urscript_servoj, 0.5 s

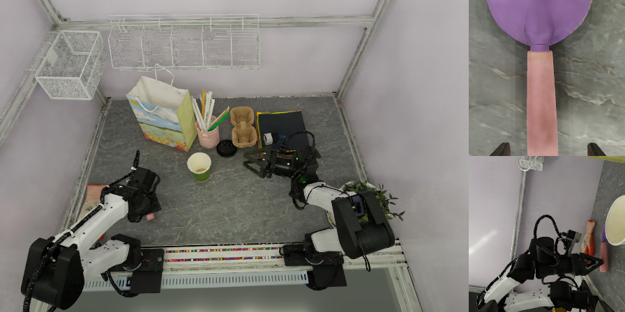R joints 14 76 23 56 -62 84, 260 -85 230, 24 97 3, 15 -1 -99, 70. L joints -18 59 28 -48 -8 -40, 172 274 47, 22 8 -97, 38 -92 1, 54. Camera -174 -30 955, 53 -2 -85, -3 -100 0
servoj([0.2503, 1.3348, 0.4010, 0.9821, -1.0755, 1.4583]) # right
rq_move(61) # right
servoj([-0.3112, 1.0239, 0.4947, -0.8365, -0.1481, -0.6939]) # left
rq_move(104) # left

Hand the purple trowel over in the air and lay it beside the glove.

servoj([-0.3060, 0.9658, 0.7158, -1.1356, -0.1469, -0.6799]) # left
rq_move(101) # left
